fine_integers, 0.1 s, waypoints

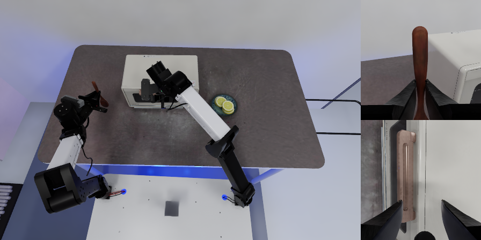R 415 77 241, 55 29 -78, 81 4 58, 45. L 383 348 222, 96 -25 -15, -26 -97 0, 11. Camera -104 -24 945, 46 0 -89, 4 -100 2
41539,7709,24056,18240,20751,8943,4519,38329,34828,22171,22387,-2872,19312,1090

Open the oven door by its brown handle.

43494,7689,20617,18248,20886,8785,4444,38269,34826,22209,22436,-2916,19252,0
